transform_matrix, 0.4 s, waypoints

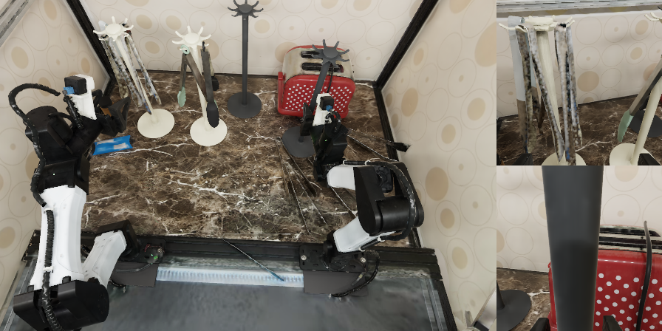R 426 -230 199, 99 16 -1, 16 -99 0, 37. L 304 310 334, 97 -24 -11, -24 -97 -2, 72. Camera -158 -40 862, 48 0 -88, 4 -100 2
right matrix: 0.006 0.161 0.987 0.426 -0.003 -0.987 0.161 -0.230 1.000 -0.004 -0.005 0.199; gripper: 0.037
left matrix: 0.101 -0.240 0.965 0.304 -0.042 -0.971 -0.237 0.310 0.994 -0.017 -0.108 0.334; gripper: 0.072

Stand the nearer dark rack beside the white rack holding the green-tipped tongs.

right matrix: 0.006 0.160 0.987 0.426 -0.003 -0.987 0.160 -0.230 1.000 -0.004 -0.005 0.199; gripper: 0.036
left matrix: 0.144 -0.249 0.958 0.301 -0.030 -0.968 -0.248 0.310 0.989 0.006 -0.147 0.322
